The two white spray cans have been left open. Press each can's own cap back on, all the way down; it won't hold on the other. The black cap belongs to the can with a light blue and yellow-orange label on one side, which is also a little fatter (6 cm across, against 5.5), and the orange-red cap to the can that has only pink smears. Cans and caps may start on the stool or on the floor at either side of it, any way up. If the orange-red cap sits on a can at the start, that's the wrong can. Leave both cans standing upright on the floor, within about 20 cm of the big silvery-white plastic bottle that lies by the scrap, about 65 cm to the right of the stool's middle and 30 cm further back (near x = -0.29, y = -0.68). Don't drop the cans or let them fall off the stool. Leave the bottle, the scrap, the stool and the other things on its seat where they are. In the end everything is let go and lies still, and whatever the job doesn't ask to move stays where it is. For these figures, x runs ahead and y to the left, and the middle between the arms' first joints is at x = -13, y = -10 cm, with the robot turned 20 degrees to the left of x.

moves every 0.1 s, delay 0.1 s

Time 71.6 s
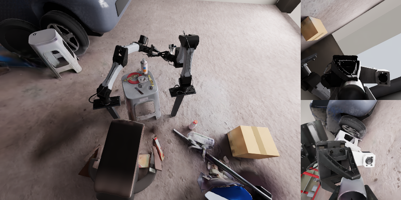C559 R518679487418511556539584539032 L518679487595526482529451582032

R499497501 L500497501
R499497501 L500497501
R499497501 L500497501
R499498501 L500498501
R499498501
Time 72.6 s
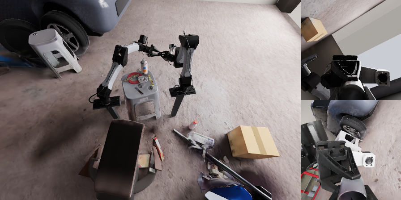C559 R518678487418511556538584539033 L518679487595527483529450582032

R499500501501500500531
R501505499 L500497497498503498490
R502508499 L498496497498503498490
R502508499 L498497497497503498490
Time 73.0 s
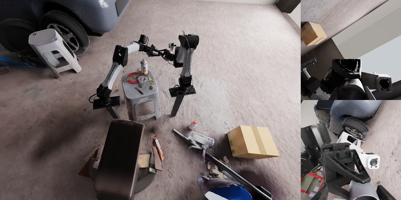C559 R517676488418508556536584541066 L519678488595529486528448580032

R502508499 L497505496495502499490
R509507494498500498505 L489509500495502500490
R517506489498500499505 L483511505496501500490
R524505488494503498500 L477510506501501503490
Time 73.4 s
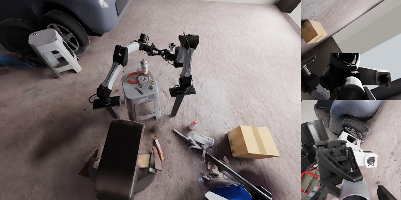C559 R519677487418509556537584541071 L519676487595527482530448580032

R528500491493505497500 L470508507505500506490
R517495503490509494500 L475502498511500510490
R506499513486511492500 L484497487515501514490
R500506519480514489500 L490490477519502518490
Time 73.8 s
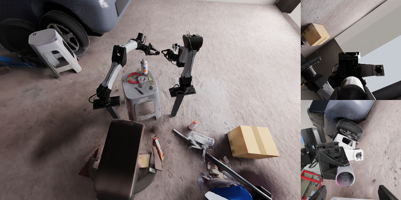C559 R525674487423515562543584532071 L511680488593534484533446577032

R499511521477516487500 L493474474523504518490
R506511518475518485500 L492466473526505518490
R512510514475519484500 L488468474526506519490
R516509510474519483500 L483477475524505521490
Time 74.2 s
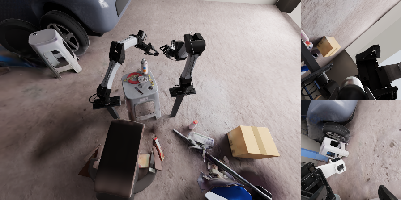C559 R524673494435534568556582512071 L510671480585551488546437562032

R516507506474518482500 L480483477522505522490
R516504502475518481500 L479487475521505523490
R517501498475517481500 L479486474521505523490
R519497494475518481500 L478484474522505523490
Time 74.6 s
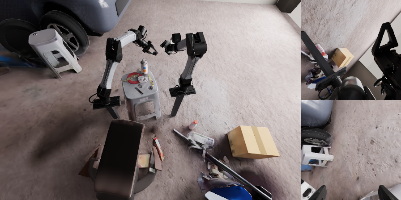C559 R525671498450554567567574490071 L507666473576565494559435548032

R521494492476518481500 L478481475523506522490
R522493490476518481500 L477481477523506522490
R523495487476518480500 L476482478523506523490
R525499484474519479500 L474483478522505523490
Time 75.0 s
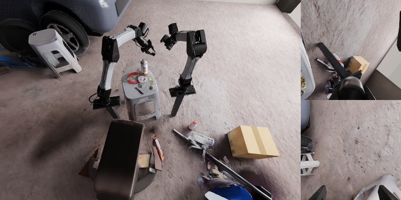C559 R528663500469571563574559469071 L503659464563578503574440530032

R526500481474519479500 L473484478522505523490
R527497479475518478500 L471484479522505523490
R529495477476518478500 L470484480523505523490
R528495476478517478500 L469486481523505523490
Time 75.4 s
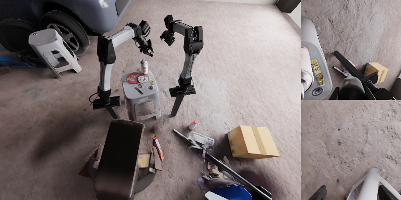C559 R532658500494587550577536447071 L498653454546587516587452511032

R528495475479516479500 L469488481522505524490
R526497475482514481500 L468490483522505524490
R524497476484512483500 L467492484521505525490
R520500479488509487500 L466495486520505525490
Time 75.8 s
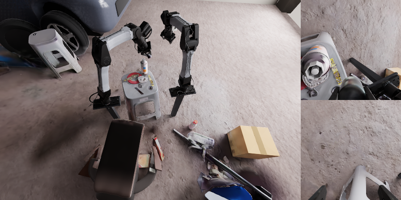C559 R535655498510592538575519436071 L493651447533590527594466497032

R516501483491506490500 L467494490520504523490
R512502486494504493500 L471495495517503519490
R509501490496503494500 L474497499515502517490
R507500493497503495500 L477498502514501515490
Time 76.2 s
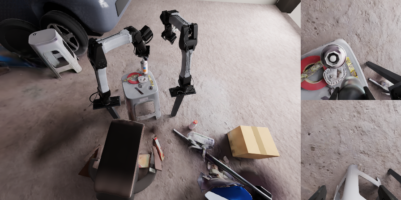C559 R538655495517593532573510432071 L487651441518591538598486485032

R507500494497503496500 L479500502513501514490
R505500496498502497500 L483500504511500510490
R504501497499501498500 L487499508509500506490
R502501498 L490499510508499504490
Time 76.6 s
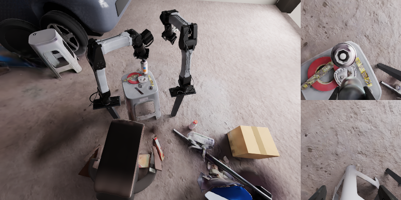C559 R539655494520593530572507431071 L484653440511590542598496482032

L492500510508499503490
L492498509507498503490
L492496509507498502490
L492493508506498502490
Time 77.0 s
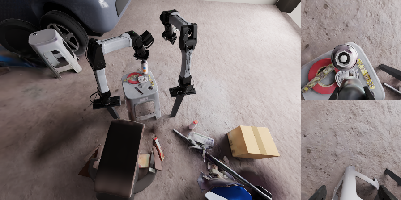C559 R540655494521593530571506430071 L484655441511589543598498481032

L492494507506498502490
L491494506506498503490
L491494506506497503490
L492494505505498502490
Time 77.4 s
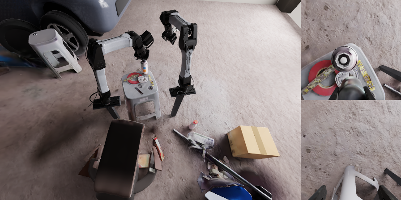C559 R540655494521593529571506430071 L484655442509589545598499481032

L494495503503498501490
L496497502
hold
hold
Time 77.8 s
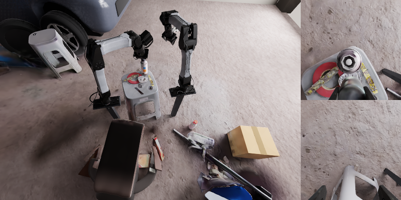C559 R540656494521593529571505430071 L482654442508587548598501482032

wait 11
L501503510
L502506521
L502506520
L506507521
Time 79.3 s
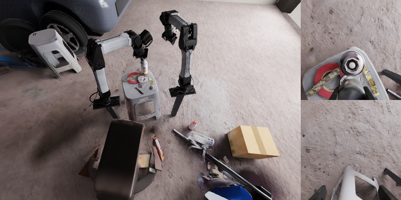C559 R540656494521593529571505430071 L481654445507587548599501484032

L509507519500502499490
L510504517
L509505513
L508506507
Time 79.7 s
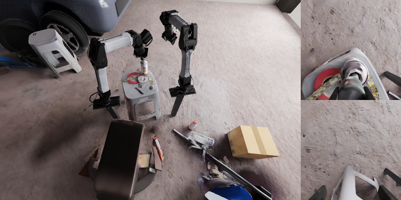C559 R540655494521593529571506430071 L481657450506588547599502485032

L507506505
L506509504
L505513503
L504514502
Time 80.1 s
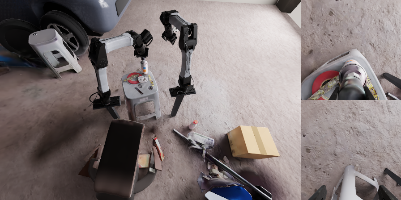C559 R540655494521593529572506430071 L482658451507587548599501484032

L503515502
L502516500
L502513500
L503510501
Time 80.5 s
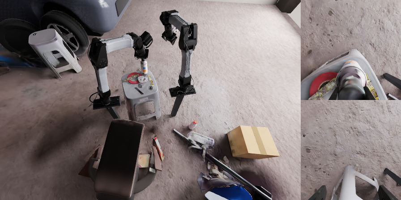C559 R540655494521593529572506430071 L482661451507587548599500484032

L503510501
L502510501
L502509500
L502506500
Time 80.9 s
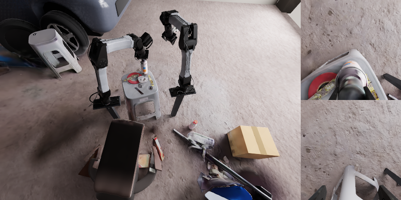C559 R540655494521593529572506430071 L482662451508587549599500484032

L502506500
L502506500
L502506500
L501506500
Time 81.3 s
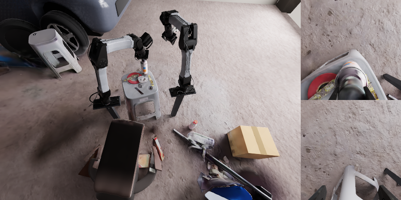C559 R540655494521593529572506430071 L483662451508587549599500484032

L501506500
L500505500
L500504499
L500504499
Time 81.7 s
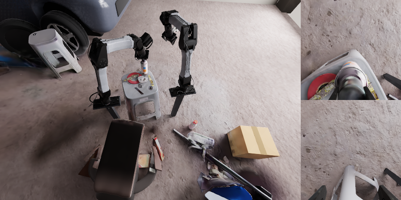C559 R540655494521593529572506430071 L483662451508587549599500483032

L500504499
L500504499
L500504499
L500504499
L499504499
L499504499
L501497501501499499540
L502490504503499498540
L502490504503499498537
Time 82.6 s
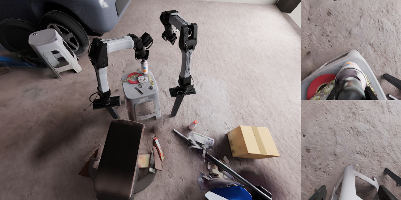C559 R540655494521593529572506430071 L483664452508587548598500483069

L501485504504499497507
R492498494499497499500 L501480502504499497500
R485496487499495499500 L500477500504499497500
R475494479498491498500 L499471498503499497500
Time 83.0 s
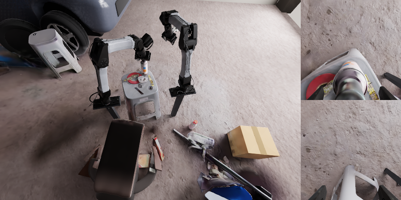C559 R537655493520593530573506432071 L483665451507588547598501483075

R472493474498489497500 L500465496503499497500
R472492471497489496500 L500456494504499497500
R474494470497489495500 L500452492504499497500
R477495471497490495500 L494446489504499497500
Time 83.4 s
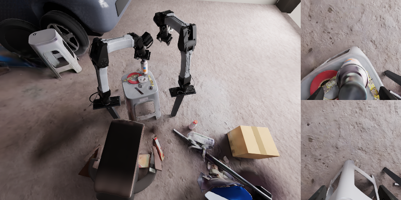C559 R525653485516593531582505444071 L482660450506589545598502483075

R479494471498490495500 L490440485504499497500
R489495479498494496500 L491447486504499497500
R488494479498494496500 L479451488503498497500
R485494477498493497500 L467458491501498498500
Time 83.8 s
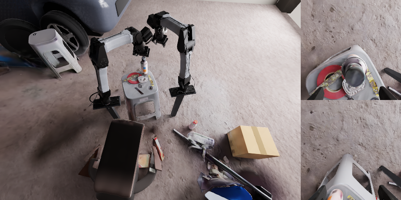C559 R518651478514594532588503453071 L481653448505590544598503483075

R478493474499490497500 L457463492499497499500
R473491472499488498500 L452465495499497499500
R473490474500488499500 L452467493500499498519
R473489475500489499500 L454469491500500498519
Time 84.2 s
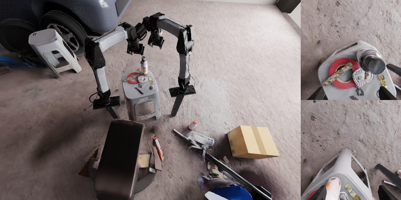C559 R509651469512594531593500464071 L469648447502592539599504487079

R472489475500488500500 L454471488500501498511
R471490475500488500500 L455472487500501498500
R472493474499488499500 L455473486500501498500
R472495474499488498500 L455472486501501497500
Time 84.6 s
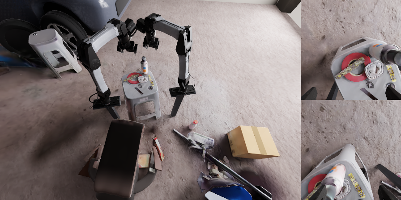C559 R499648460506594534598501479071 L455644445502594535599502489094

R472498473499488498500 L455473486502500497500
R472503473498488497500 L456474486503500497500
R475508476498489496500 L457475487504499497500
R477511479498490496500 L458476488505498498500
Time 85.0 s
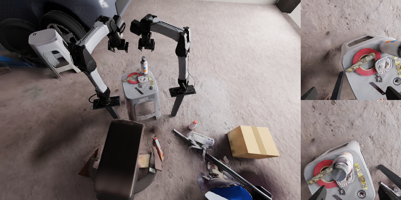C559 R488645449499594535600503495071 L438639443502595532600499494093

R484515489498494496500 L458477489506497499500
R489519497499496497500 L458477489506497499500
R494518503499498497500 L458476489507497500500
R496516503499499497500 L458476488507497500500
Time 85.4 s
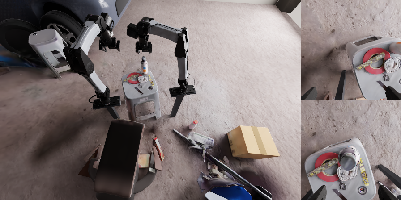C559 R485647446499594534600502500071 L426637442501595533600498500094

R496510503 L459476488508497501500
R497508503 L459476488508497501500
R498508502499499497500 L460477489509497501500
R499509502499499497500 L460477489509497502500
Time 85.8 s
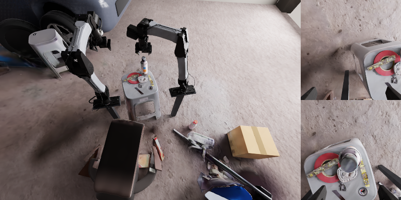C559 R485648446498594534600502500071 L411634440498594534600498509094

R499508502499500497500 L463476490510498502500
R499507502499500497500 L468476490510499503500
R500504501 L477477492510500503500
L483477493510501503500
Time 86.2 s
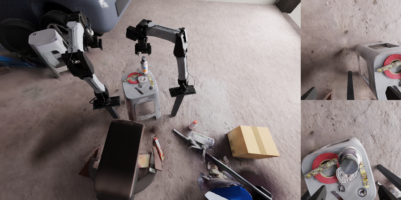C559 R484651446500594533600499501071 L397633438496593536599498516094

R500497501 L486476494510501504500
R500497501 L487476495510501504500
R500497501 L489476496511501504500
R500497500 L493476497511501504500
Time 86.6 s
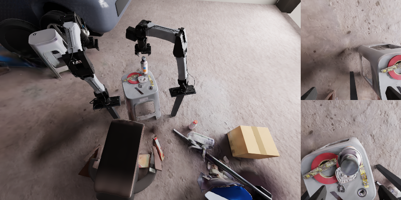C559 R484651446501594533600499501071 L392633436495593537598498517094

R500497500 L494476498511501504500
R500497500 L494476499510501504500
R500497501 L492477499510500504500
R500498501 L492477499510500504500
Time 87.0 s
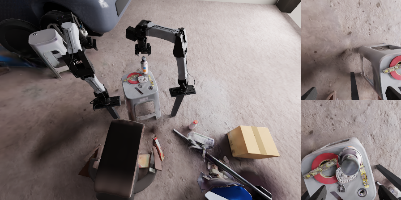C559 R484651446500594533600499501071 L389632435495592538598498518094

L494477500510500504500
L497477501510501505500
L499477501510501505500
L499477501510501505500
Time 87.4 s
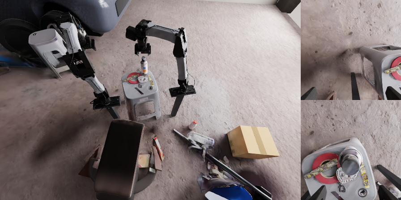C559 R484651446500594533600499501071 L388632435495592538598498519094

L500477501510501504500
L500477501510500504500
L500479500509500504500
L500486500506500503500
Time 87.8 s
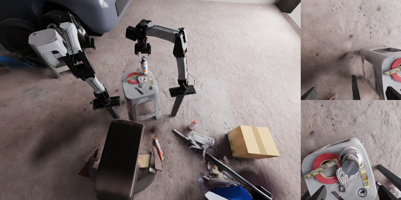C559 R484651446500594533600499501071 L388628435492589544598500518094

L499495501
L499501502
L499502502
L499503501
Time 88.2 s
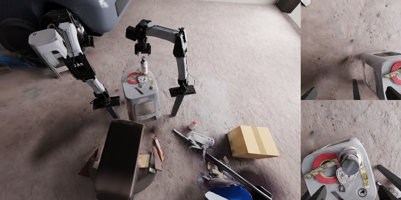C559 R484651446500594533600499501071 L388626435491588547598500518094

L499502501
L499502501
hold
hold
hold
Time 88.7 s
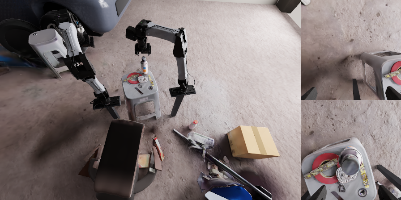C559 R484651446500594533600499501071 L387626436491588546598500518094

hold
R500507503
R499515506
R498524509
R498526512
R496522512
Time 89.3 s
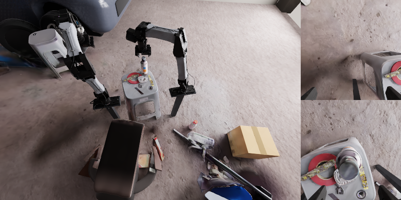C559 R485655447502595533600497501071 L387626436491588546598500518094

R495518510
R495516508
R496512505
R497510505
